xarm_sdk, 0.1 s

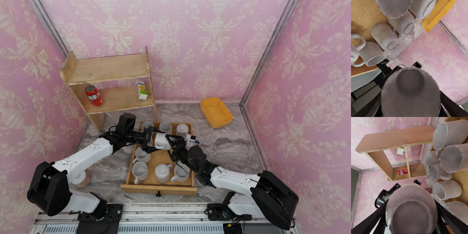R 264 -17 226, 71 70 -9, -17 3 -99, 79. L 270 18 228, 10 -91 -40, 75 -20 63, 78. Camera -125 -55 890, 63 0 -77, 0 -100 -1
right.set_servo_cartesian([263.8, -17.1, 225.9, -95.4, 8.1, -46.0])
right.set_gripper_position(706)
left.set_servo_cartesian([270.3, 18.4, 227.9, 122.7, 41.8, 29.2])
left.set_gripper_position(695)

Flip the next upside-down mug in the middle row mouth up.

right.set_servo_cartesian([259.9, -23.3, 222.0, -96.4, 8.3, -45.4])
right.set_gripper_position(849)
left.set_servo_cartesian([269.7, 22.0, 226.7, 123.4, 42.0, 29.3])
left.set_gripper_position(558)
